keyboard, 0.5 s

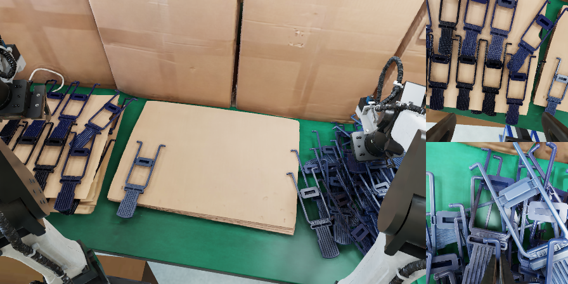R 368 657 461, 8 91 40, 99 -10 5, 4. L -386 499 441, -1 94 33, 100 -1 6, 94. Camera 728, 0 80 60, 100 0 0

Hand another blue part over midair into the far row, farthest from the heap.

R> r48 x4
